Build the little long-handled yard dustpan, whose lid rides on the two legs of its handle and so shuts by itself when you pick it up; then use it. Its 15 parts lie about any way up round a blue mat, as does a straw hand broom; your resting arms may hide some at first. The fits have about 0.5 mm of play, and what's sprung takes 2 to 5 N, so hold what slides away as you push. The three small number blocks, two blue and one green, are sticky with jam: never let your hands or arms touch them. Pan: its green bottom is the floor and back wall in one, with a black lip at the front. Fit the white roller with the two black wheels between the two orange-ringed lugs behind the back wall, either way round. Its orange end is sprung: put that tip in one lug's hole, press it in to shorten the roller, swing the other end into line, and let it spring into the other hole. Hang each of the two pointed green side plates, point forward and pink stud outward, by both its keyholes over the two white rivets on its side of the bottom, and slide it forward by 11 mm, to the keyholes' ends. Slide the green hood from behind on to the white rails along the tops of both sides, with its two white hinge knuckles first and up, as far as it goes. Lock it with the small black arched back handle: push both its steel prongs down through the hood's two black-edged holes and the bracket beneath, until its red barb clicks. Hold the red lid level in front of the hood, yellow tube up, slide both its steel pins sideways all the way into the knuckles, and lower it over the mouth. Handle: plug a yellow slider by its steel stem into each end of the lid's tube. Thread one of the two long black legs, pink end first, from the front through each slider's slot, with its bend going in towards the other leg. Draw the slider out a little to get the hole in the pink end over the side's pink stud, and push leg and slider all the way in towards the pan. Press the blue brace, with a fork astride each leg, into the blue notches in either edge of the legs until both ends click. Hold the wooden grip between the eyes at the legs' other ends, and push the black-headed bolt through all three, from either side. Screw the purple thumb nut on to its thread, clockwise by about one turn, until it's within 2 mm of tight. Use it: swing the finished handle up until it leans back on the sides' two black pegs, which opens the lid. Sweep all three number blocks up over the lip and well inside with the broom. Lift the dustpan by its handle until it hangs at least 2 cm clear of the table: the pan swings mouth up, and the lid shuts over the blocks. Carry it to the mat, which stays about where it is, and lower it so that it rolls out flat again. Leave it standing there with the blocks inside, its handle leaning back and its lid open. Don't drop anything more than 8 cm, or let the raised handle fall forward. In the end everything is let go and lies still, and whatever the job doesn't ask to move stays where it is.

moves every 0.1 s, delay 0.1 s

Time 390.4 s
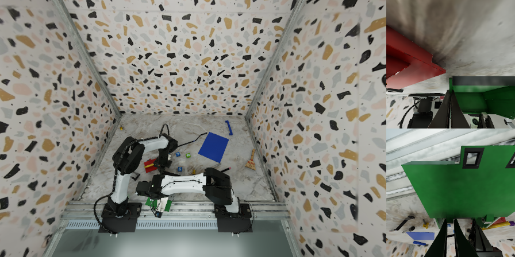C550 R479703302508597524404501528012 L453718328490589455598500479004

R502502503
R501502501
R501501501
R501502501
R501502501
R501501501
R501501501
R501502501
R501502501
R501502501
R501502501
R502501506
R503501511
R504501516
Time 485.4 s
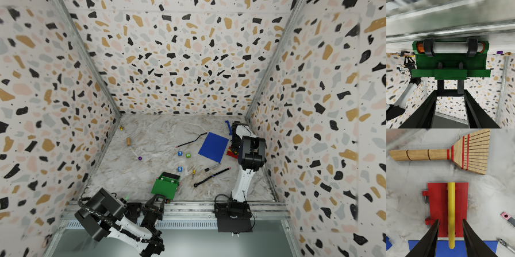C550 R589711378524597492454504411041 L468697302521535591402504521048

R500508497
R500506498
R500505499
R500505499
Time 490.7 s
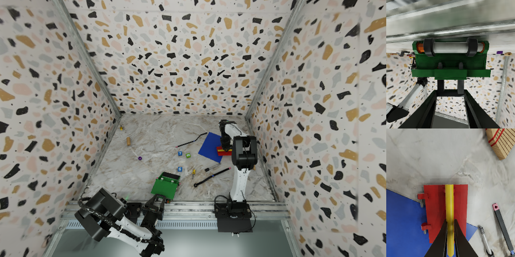C550 R566710381522597494507493400012 L468697302521535591402504521048

R463479513506472506490
R462479513506472506490
R461479511506472506490
R461478510506472506490
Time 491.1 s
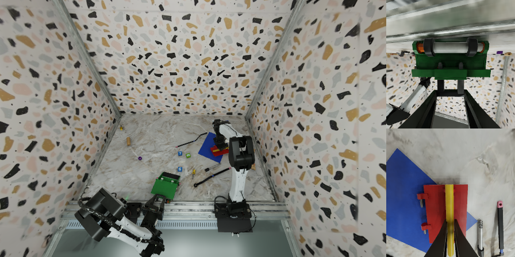C550 R555710382519598498533492406012 L468697302521535591402504521048

R460477509506472506490
R460477509507472507490
R460477508507472507490
R460477507507472507490
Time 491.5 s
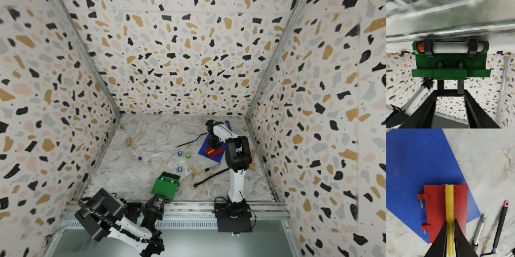C550 R543710381516599501558492419012 L468697302521535591402504521048

R460477505506472507490
R459478503506472507490
R459478502506472507490
R458477502506471507490
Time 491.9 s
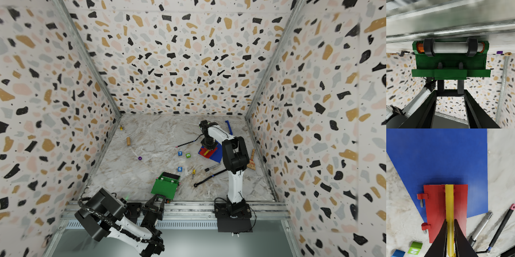C550 R531709379513599504577493437012 L468697302521535591402504521048

R458477501506471507490
R458477500506471508490
R457476499507472508490
R457476499507472508490
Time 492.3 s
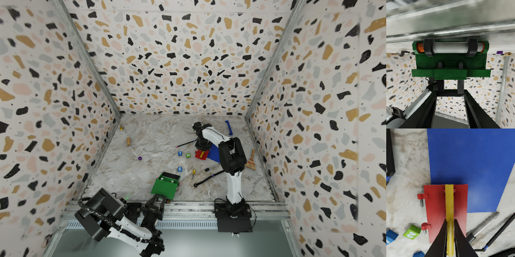C550 R520709375510599505592493461012 L468697302521535591402504521048

R456475497507472508490
R457476496506471509490
R457476495506471509490
R456475495507471510490
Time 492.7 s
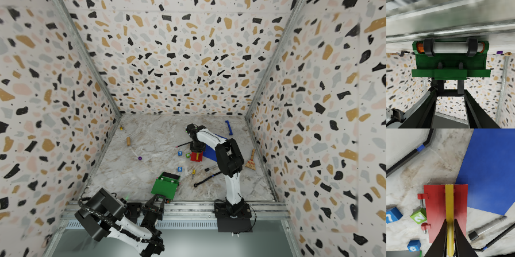C550 R509708369506600507599495487012 L468697302521535591402504521048

R456474493507472510490
R455474492507472510490
R456475490506472510490
R456475489506471510490
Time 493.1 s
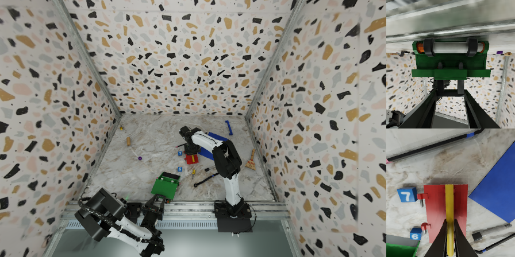C550 R499708363502600508599497514012 L468697302521535591402504521048

R456475488506471510490
R456474487506471511490
R456474486506471511490
R456473485506471512490
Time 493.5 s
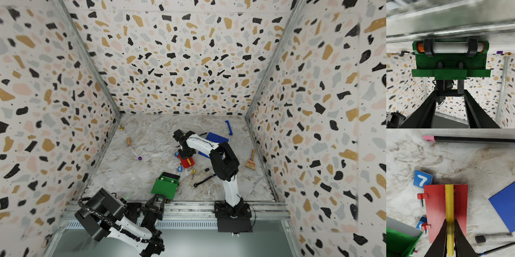C550 R490708356498600507591499541012 L468697302521535591402504521048

R457473485506473512490
R460472487506476512490
R465472490506479512490
R472472496506485512490
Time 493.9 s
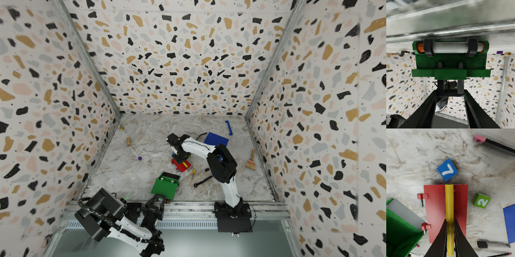C550 R483708348494600506578501562012 L468697302521535591402504521048

R474472497505488512490
R475473497505489511490
R475474495504489511490
R475474495504489511490
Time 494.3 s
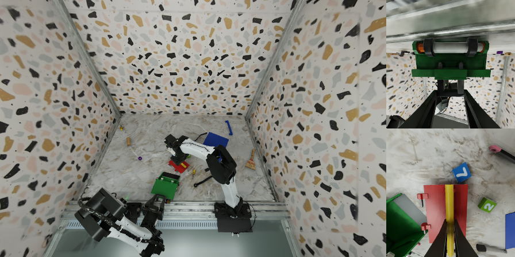C550 R480707346492599506571501570012 L468697302521535591402504521048

R476474496504490511490
R476473497504491511490
R476473496504491511490
R477473498504492511490
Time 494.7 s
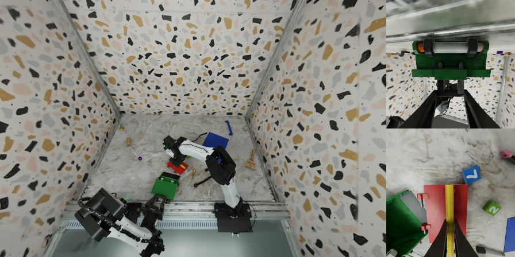C550 R478707343491599506566502576012 L468697302521535591402504521048

R479473500504494511490
R481473502504496511490
R482473503504497511490
R482473503504497511490
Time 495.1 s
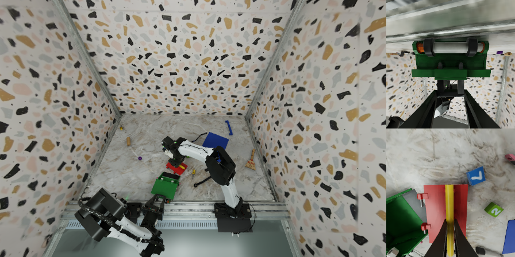C550 R477707342491599505563502578012 L468697302521535591402504521048

R482474502504497511490
R482473502504498511490
R482473502503498511490
R483474502503498510490
R483474502503498510490
R483474502503498510490
R483474502503498510490
R484474501503498510490
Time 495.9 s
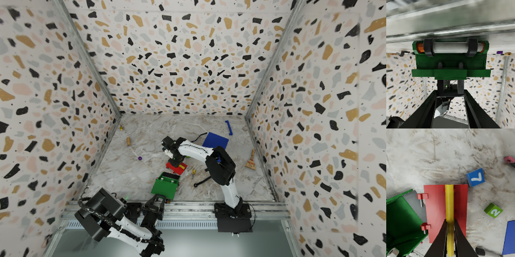C550 R477707342490599506563502578012 L468697302521535591402504521048

R486476501503498509490
R489483501502498507490
R492490501501498505490
R493494500501499504490
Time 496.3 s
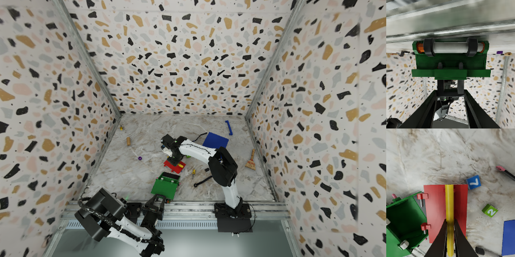C550 R475702343485598508562504579012 L468697302521535591402504521048

R494494501501499503490
R494494501501499503490
R494494501501499503490
R494494501501499503490
R494494501501499503490
R495495501501499503490
R496496501
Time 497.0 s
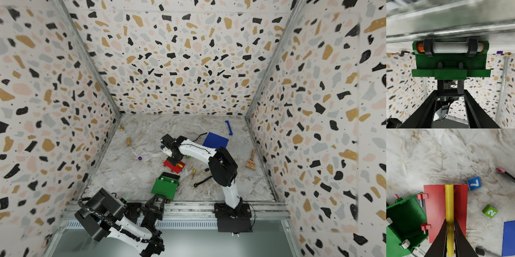C550 R474701343483598508561504579012 L468697302521535591402504521048

R497497500
R498497500
R499497500
R499497501
R499497501
R499497500
R499497501
R499497501
R499497501
R499497501
R491496492502492502490
R484496484502485503490
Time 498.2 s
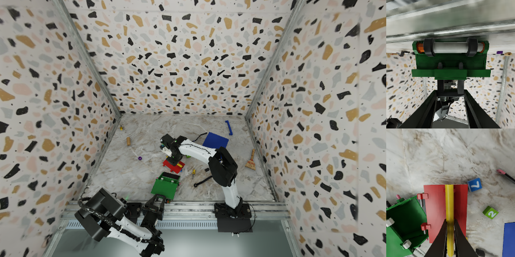C550 R473701342482598508560505580012 L468697302521535591402504521048

R484497484502486502490
R485498482502485502490
R488499485502486501490
R489499487502487502490
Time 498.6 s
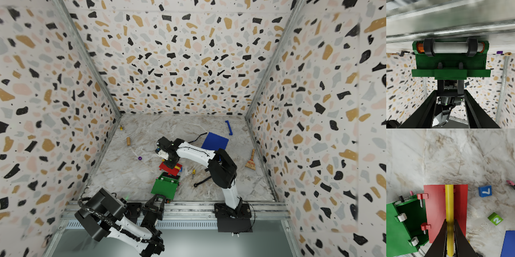C550 R469700337479598507548504588012 L468697302521535591402504521048

R491499489501489502490
R493499491501491501490
R495500492501492501490
R495500492501493501490
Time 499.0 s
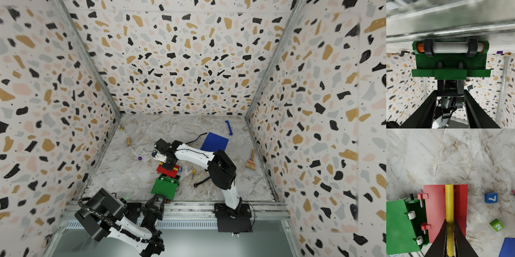C550 R466700333477597506538504592012 L468697302521535591402504521048

R495500492500494501490
R495500492500494501490
R495500492500494501490
R496500494501495501490
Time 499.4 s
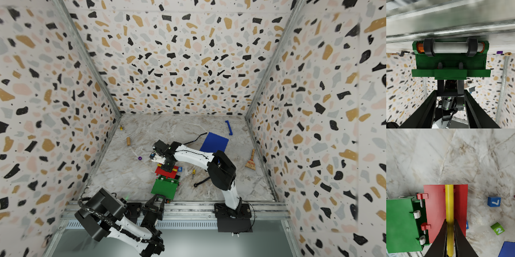C550 R465699331476597505531503595012 L468697302521535591402504521048

R497501496500497501490
R499501498
hold
hold
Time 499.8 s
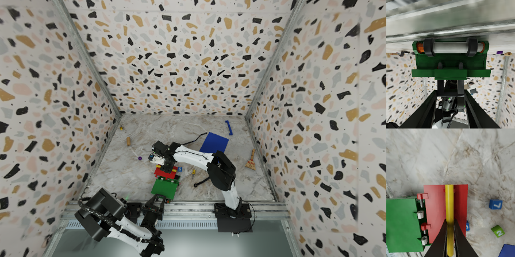C550 R464699329475597504528503596012 L468697302521535591402504521048

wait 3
R502501499
R502502499
R502503499
R502503500
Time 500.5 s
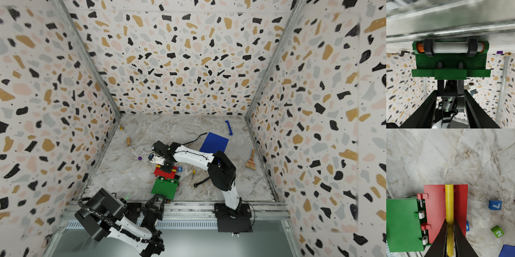C550 R464699329474597504528503596012 L468697302521535591402504521048

R503504500
R503504499
R504505497499499498490
R506506495
R507507492
R507506493
R505504495
R504503497
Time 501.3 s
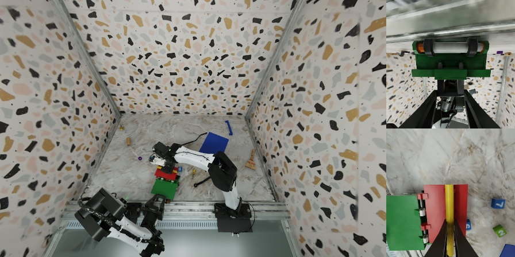C550 R465699328475597503527503596012 L468697302521535591402504521048

R504503498
R504504498
R503504499
R503504499
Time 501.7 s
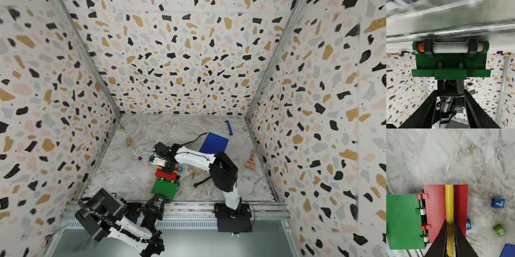C550 R466699327475597504527503596012 L468697302521535591402504521048

R503504499
R503504499
R503504498
R503504499
R503504499
R503504499
R503504499
R503504499
R503504499
R502503499
R501502500
hold
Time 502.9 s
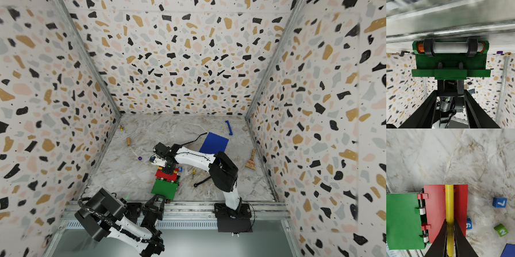C550 R466700327476597503527504596012 L468697302521535591402504521048

hold
R502501500
R503501499500499500490
R504501499
R504499500
R504499500
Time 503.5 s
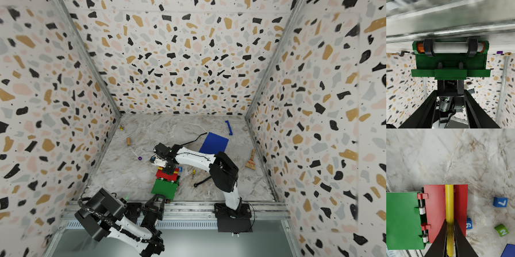C550 R467700327476597503526503596012 L468697302521535591402504521048

R504500499
R505501498
R506501498
R506501498
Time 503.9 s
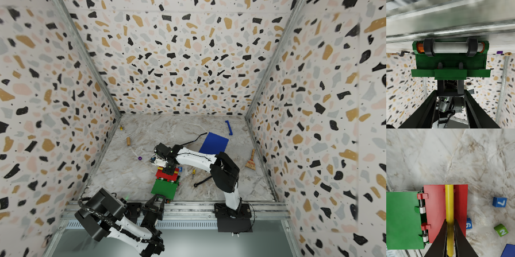C550 R467700327475597504526503597012 L468697302521535591402504521048

R506501498
R505501498
R505501498
R505501497
R505501497
R505501497
R505501497
R505501497
R505501497
R504501497
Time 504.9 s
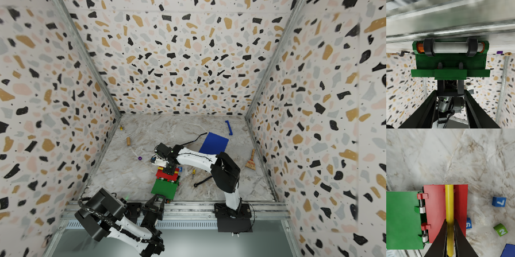C550 R467700327474596504526503597012 L468697302521535591402504521048

R504501497
R503501498
hold
hold
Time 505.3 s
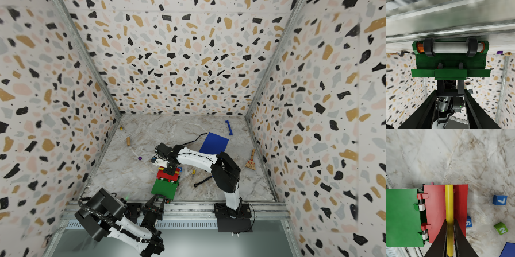C550 R468700327475597504526503597012 L468697302521535591402504521048

R502501499
R503501498
R505501498
R506501497
R507501497
R507502496
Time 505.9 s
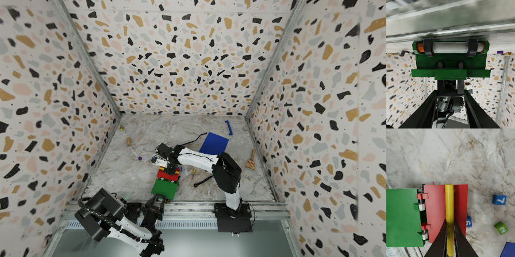C550 R469700326474596504526503596012 L468697301521535591402504521048

R508502496
R509502496
R508502496
R507502496498499498490
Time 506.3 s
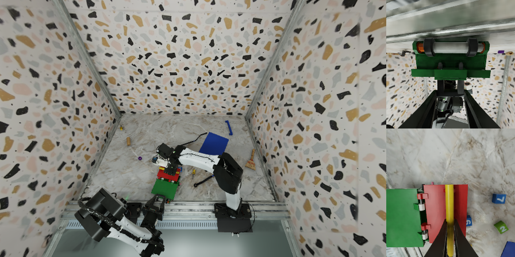C550 R469700326473596505527503596012 L468697301522534591403504522047

R507502496498498498490 L498501501
R507502496498498498490 L498501501
R507502496498498497490 L498501501
R506502496498498497490 L498501501
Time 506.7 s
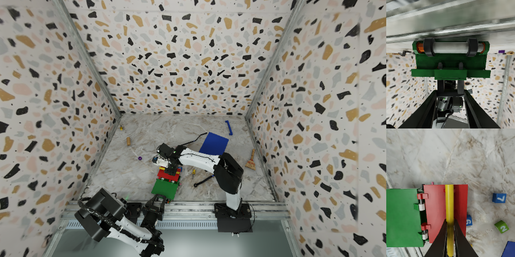C550 R469700326473596505527503596012 L469697301522534591403504522047

R506502496499498497490 L498501501
R505502497499498498490 L498501501
R505502497499498498490 L498501501
R505502497499498498490 L498501501
R506502496499498497490 L498501501
R506502496498498497490 L498501501
R506502496498498497490 L498501501
R506502497499498498490 L498501501
R505502497499498498490 L498501501
R505502497499498498490 L498501501
R506502497499498497490 L498501501
R508500497499500498490 L498501501
R509499498499501499490 L498501501
R508499497 L498501501
R507500496 L497501501
R505502497 L497502501498498499490
R505503498 L497502501498498499490
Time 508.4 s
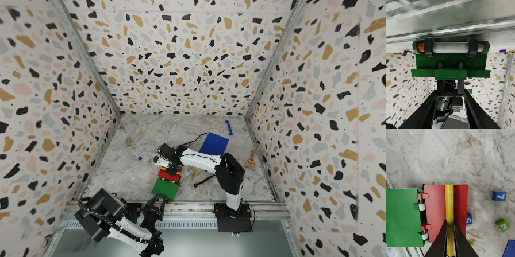C550 R471700326473596505529503596012 L469697301523534591403503523047

R504501500 L497502501498498499490
R501499502 L497502501498498499490
R500498501 L497502501498498499490
R499497500 L497502501
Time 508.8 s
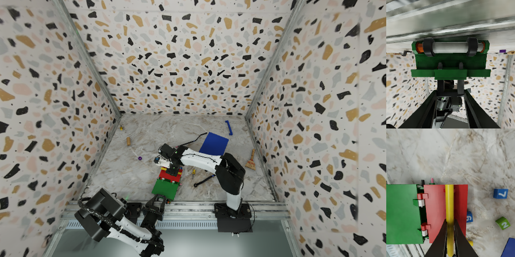C550 R472700326474597504528504596012 L469697301523534591403504523047

R498498500 L497502501
R498499500 L497502501
R498499500 L497502501
R498499501 L497502501498498499490
L497502501
R498499501 L497502501
R498499500 L497502501
R498499500 L497502501
R498499501 L497502501
R498499501 L497502501
R498499501 L497502501
R498499501 L497502501
L497502501
R498499501 L497502501
L497502501
R499501501497500501490 L497502501
R499503501494500501490 L497502501
R500504500490500502490 L497502501
R500506500489500502490 L497502501
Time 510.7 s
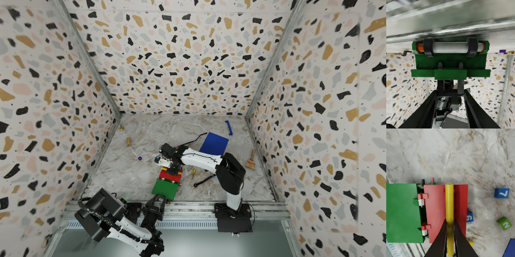C550 R472700326473596501529507596012 L469697301523534591403504523048

R499508500488499502490 L497501501
R498510501488498501490 L497502501
R498510501488498501490 L497502501
R498509500488498502490 L497502501
